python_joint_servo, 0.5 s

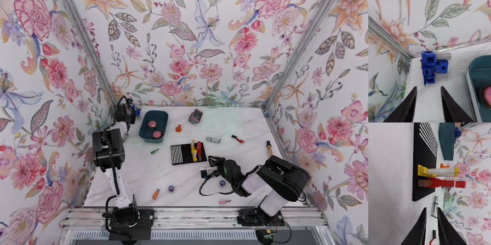R joints 41 97 12 61 9 -78, 282 -88 54, 78 48 -40, 41 9 91, 20. L joints 12 120 80 7 2 21, 568 419 118, 83 15 -54, -2 -96 -29, 46. Camera -124 71 882, 63 -1 -77, 0 -100 1
right.servo_j([0.714, 1.690, 0.214, 1.068, 0.149, -1.364])
right.gripper.move(0.020)
left.servo_j([0.210, 2.089, 1.401, 0.123, 0.036, 0.372])
left.gripper.move(0.046)

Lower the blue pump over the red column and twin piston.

right.gripper.move(0.019)
left.servo_j([0.210, 2.133, 1.422, 0.144, -0.003, 0.354])
